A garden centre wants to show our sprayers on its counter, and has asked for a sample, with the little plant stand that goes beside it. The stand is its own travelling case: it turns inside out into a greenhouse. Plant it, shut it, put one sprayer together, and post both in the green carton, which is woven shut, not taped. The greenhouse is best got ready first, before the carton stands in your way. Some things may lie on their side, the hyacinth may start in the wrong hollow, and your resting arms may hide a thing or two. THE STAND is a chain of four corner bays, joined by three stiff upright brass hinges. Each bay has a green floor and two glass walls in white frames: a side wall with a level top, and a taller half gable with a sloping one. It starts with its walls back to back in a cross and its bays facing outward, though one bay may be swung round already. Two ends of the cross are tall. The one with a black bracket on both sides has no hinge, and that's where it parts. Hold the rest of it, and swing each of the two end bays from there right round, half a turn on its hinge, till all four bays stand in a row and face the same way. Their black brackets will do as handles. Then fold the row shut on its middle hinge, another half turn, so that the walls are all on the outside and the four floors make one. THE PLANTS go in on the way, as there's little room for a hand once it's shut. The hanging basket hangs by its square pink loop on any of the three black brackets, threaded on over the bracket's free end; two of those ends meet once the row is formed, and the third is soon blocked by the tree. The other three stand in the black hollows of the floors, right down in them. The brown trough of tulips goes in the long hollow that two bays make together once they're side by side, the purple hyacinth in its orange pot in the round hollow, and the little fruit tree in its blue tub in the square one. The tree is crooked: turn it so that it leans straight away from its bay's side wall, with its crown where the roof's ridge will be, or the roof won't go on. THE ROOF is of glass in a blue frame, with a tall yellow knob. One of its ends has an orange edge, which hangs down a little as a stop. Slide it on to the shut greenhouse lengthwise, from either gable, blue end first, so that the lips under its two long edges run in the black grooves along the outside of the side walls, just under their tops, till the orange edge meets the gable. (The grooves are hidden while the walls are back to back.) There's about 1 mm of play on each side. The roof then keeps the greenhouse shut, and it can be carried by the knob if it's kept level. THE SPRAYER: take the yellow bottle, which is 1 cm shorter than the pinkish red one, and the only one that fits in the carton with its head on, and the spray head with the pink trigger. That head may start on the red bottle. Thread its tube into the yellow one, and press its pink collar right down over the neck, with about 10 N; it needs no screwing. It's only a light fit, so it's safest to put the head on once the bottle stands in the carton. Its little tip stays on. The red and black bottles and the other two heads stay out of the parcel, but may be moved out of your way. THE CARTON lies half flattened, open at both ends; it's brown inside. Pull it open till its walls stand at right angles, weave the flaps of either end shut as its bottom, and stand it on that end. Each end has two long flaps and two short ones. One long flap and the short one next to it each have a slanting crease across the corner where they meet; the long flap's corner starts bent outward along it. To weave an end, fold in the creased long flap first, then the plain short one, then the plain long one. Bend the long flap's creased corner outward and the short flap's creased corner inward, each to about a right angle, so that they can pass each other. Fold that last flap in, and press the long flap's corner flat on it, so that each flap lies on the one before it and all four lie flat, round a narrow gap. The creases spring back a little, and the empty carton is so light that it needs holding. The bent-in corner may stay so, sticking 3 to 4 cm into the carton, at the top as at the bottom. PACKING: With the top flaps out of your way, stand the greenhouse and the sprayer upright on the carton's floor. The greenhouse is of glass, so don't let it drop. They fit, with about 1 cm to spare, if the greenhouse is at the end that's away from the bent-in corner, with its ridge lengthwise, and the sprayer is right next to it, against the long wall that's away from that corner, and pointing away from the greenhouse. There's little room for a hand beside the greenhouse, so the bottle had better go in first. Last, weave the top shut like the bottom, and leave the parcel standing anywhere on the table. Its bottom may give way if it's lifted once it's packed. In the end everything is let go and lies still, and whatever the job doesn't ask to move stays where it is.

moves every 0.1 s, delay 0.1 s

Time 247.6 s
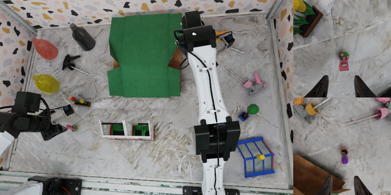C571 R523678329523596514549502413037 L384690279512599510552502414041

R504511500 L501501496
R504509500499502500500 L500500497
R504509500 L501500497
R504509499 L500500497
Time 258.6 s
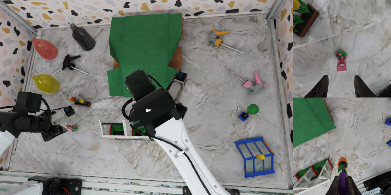C571 R492657282514596522591496458016 L384690278512599509551501414041

R481502475500492497490
R482502477500492496490
R480503476500492496490
R474503472500490496490
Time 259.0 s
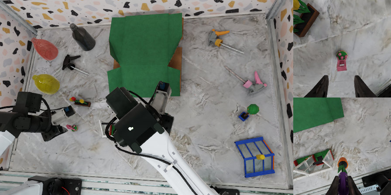C571 R484656275513597523595495469016 L384690278512599509551501414041

R479503478500492497490
R478504481500493497490
R474505482501492496490
R467506479501490496490
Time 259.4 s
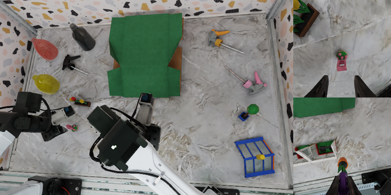C571 R475656266510596524598494483016 L384690278512599509551501414041

R473507484500493496490
R473510492500494496490
R470511496500494496490
R468512497500494496490
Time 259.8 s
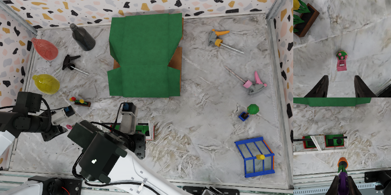C571 R464657262508597525600493493016 L384690278512599509551501414041

R477513507500496496490
R490511517501499496490
R497508523
R498506522
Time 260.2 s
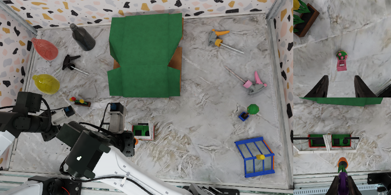C571 R459660264509597524600491497016 L384690278512599509551501414041

R497507520
R496507518
R496507517
R497507516
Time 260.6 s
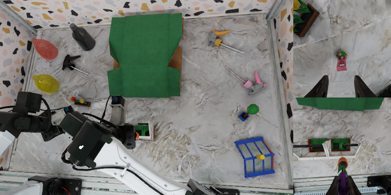C571 R459660268509597524600491497016 L384690278512599509551501414041

R497507515
R497507515
R496507515
R496507512
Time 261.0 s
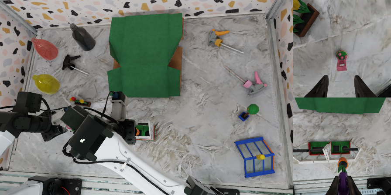C571 R459660272509597524600491497016 L384690278512599509551501414041

R497507509
R497506507
R497506507
R497506506
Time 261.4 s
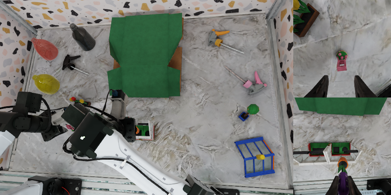C571 R459660272510596525600491498016 L384690278512599509551501414041

R497506506
R497506506
R497506506
R497506506
R497506506
R497506506
R498506506
R499504505
R500501503
hold
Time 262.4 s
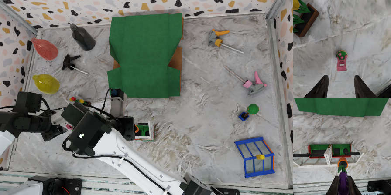C571 R458662274510596525599490498016 L384690278512599509551501414041

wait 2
R501507501499500500490
R501513500498500500490
R502522499
R502528497
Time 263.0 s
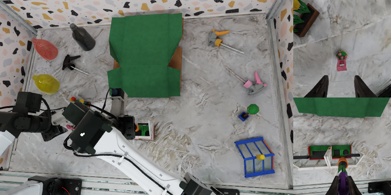C571 R459665275512596525599489497016 L384690278512599509551501414041

R501529497
R499526498500500504490
R500523498501500505490
R501520498502500506490
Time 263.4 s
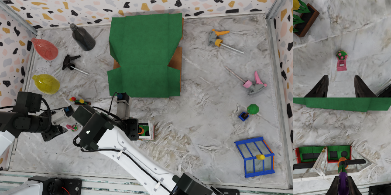C571 R460677274515596522599485498016 L384690278512599509551501414041

R500512498502500506490
R502509498502500505490
R503507499501500505490
R507508497501500504490
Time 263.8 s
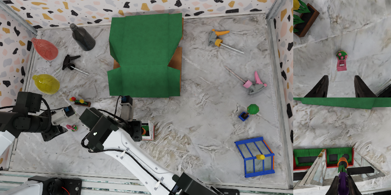C571 R461683274514596523599487497016 L384690278512599509551501414041

R506506497500500504490
R505504496500499504490
R504502497501499504490
R505503496500499503490
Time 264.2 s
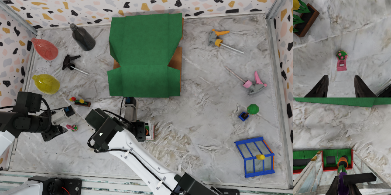C571 R463686274513596523599487497016 L384690278512599509551501414041

R505503496500500503490
R505504497
R505502497500500503490
R503499497500500503490
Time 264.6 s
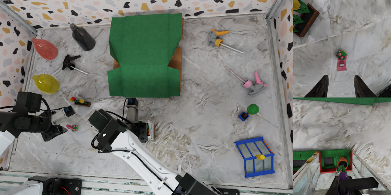C571 R464689273513596523599487497016 L384690278512599509551501414041

R502497497500500503490
R502496497500500503490
R502496497
R502496497
R502496497
R502496497
R502496497
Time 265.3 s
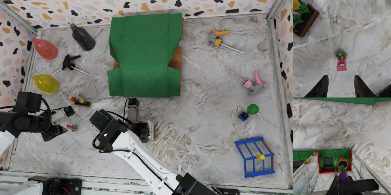C571 R464689273513596523599487497016 L384690278512599509551501414041

R502497497
R501498497
R500500497
R500502497
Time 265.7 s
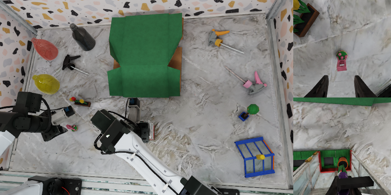C571 R465687274511596525599490497016 L384690278512599509551501414041

R500502497
R500502497
R501502497
R501502496
R501502496
R501501497
R500501497
R500501497
R500501497
R500501497
R500501497
R500501497
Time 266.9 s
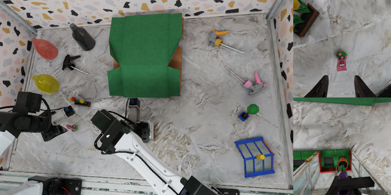C571 R464688274510596524599490497016 L384690278512599509551501414041

R500501497
R501500498
R501500498
R501501498
R501502498501499499490
R501503497
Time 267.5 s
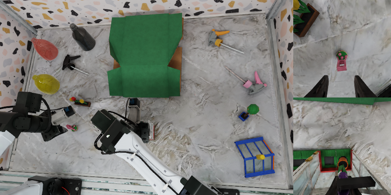C571 R465688273510597524599490497016 L384690278512599509551501414041

R501503498
hold
hold
hold
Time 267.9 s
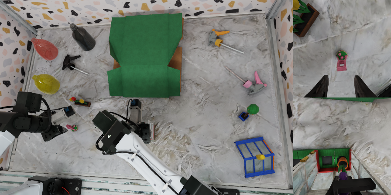C571 R465689273511597523599490497016 L384690278512599509551501414041

hold
hold
hold
hold
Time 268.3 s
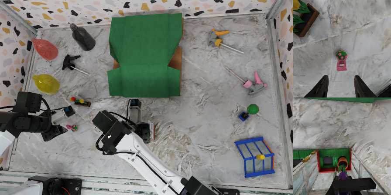C571 R465689273510597524599490497016 L384690278512599509551501414041

hold
hold
hold
hold
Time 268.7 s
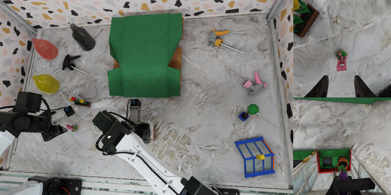C571 R465689273511596525599490497016 L384690278512599509551501414041

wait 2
R499501499
R499501498
R498502498
R499502499
R499503500
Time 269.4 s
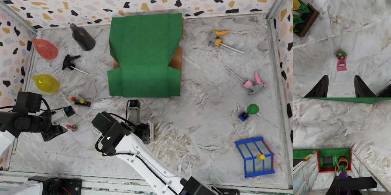C571 R465689272511596525599489498016 L384690278512599509551501414041

R500504500
R500505500
R500506500
R499506501
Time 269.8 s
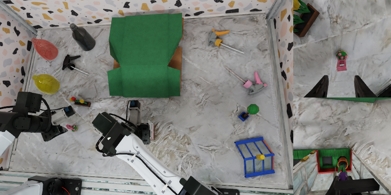C571 R465690272511596525599489498016 L384690278512599509551501414041

R499506500
R499506499
R500505499
R500505498
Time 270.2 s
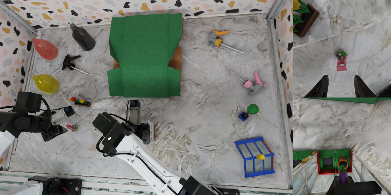C571 R465690273511596526599490498016 L384690278512599509551501414041

R500505498
R500505498
R500505498
R500505498
R500505498
R500505498
R500504499
R500503499
R500504499
R500504499
R500504499
R499496498499499500516 L501508501500495500500
R498488497499499500516 L503517502500490500500
R497479497499499500513 L503523503499487500500
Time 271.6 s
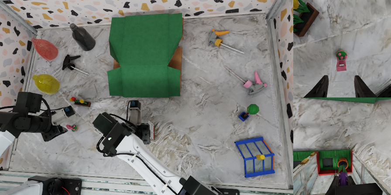C571 R465690273511596526599489497029 L384692277512599508553500415041

R496470495 L504524505500485500500
R495465495 L502517508501489500500
R498466496 L501511507501492501500
R500470496 L500505506501495501500
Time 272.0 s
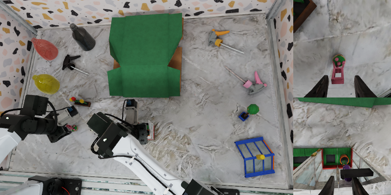C571 R463683272510596527599490499030 L385697277512599509562499421041

R501475496 L500504504500497501500
R502481496 L499504502
R501484496 L499505501
R501485497 L499504501
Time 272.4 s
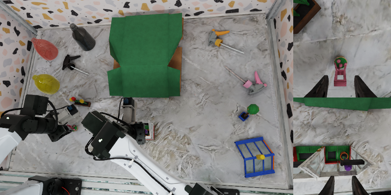C571 R463678272510596526599489499030 L385697278512599510563500422041

R500484498 L499504501
R499484499 L499504501
R499485499 L499504501
R499486499 L499504501
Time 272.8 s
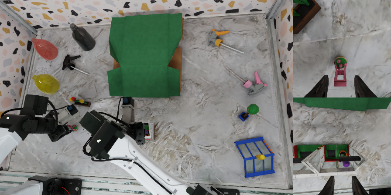C571 R463675271511596526599489499030 L385697278512599510563500422041

R499489499 L500504501
R499493499 L500502501
R499495499
R498495500
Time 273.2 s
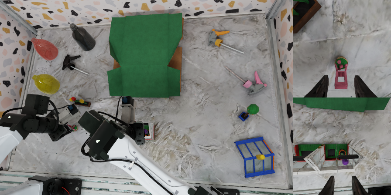C571 R464673271511596526599489499030 L385698278511599509564500423041

R498495500
R498495500
R498495500
R498495500
R497495500
R498496500
hold
